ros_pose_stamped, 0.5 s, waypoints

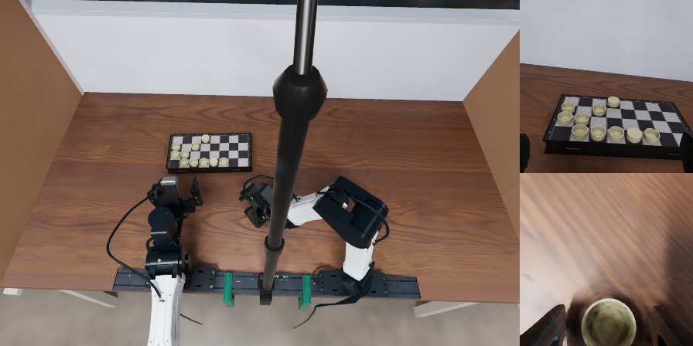R 242 53 19, 40 45 -80, 74 -68 -1, 49. L 239 264 206, 100 4 -8, 4 -99 10, 92. Camera -196 21 996, 51 1 -86, 3 -100 1
right_pose: {position: {x: 0.2419, y: 0.0531, z: 0.0185}, orientation: {x: -0.868, y: -0.381, z: -0.290, w: 0.130}}
right_gripper: {position: 0.0486}
left_pose: {position: {x: 0.2390, y: 0.2639, z: 0.2064}, orientation: {x: 0.734, y: 0.048, z: 0.677, w: 0.020}}
left_gripper: {position: 0.0924}

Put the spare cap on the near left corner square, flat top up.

right_pose: {position: {x: 0.2420, y: 0.0537, z: 0.0179}, orientation: {x: -0.868, y: -0.380, z: -0.292, w: 0.132}}
right_gripper: {position: 0.0478}
